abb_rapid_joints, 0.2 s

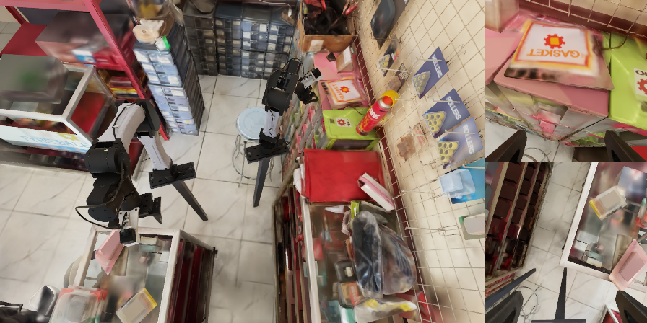R joints -13 76 99 -85 -5 -11, 271 -276 594, 46 -1 -89, -2 -100 0, 92. L joints 143 86 40 -5 48 32, -191 526 384, 11 84 -53, 99 -4 15, 77. Camera 466 -26 1313, -39 11 -91, 28 96 0
T_ROB_R: MoveAbsJ [-13.3,76.0,99.4,-85.4,-5.2,-11.0], vmax, fine, tool0;
T_ROB_R: g_MoveTo 92.0;
T_ROB_L: MoveAbsJ [142.9,86.0,40.2,-5.0,48.0,32.2], vmax, fine, tool0;
T_ROB_L: g_MoveTo 77.3;

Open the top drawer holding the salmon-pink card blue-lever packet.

T_ROB_L: MoveAbsJ [149.9,101.3,46.5,8.9,59.0,38.3], vmax, fine, tool0;
T_ROB_L: g_MoveTo 76.9;
